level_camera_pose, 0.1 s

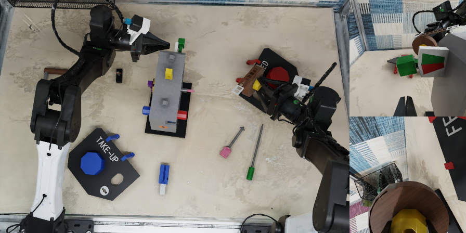R 250 873 368, -62 30 73, -1 92 -39, 36. L -22 853 482, 99 1 -13, -13 1 -99, 0. Camera 1002, 1 95 30, 100 -1 0
R563718342438530573499592461036 L495713371599501487487501401000

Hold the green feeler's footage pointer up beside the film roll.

R551713338419511557497597477000 L495714371599502488488501401000
